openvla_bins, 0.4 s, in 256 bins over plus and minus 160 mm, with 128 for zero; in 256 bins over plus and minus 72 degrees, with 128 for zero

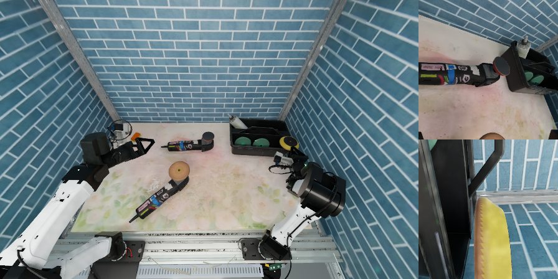R 443 51 816, 6 -76 65, 2 -65 -76, 17. L -270 21 651, 53 -33 78, 75 -25 -62, 92. Camera 798, 1 -64 -77

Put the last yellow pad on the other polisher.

108 110 88 129 110 135 33 128 128 128 128 128 128 255
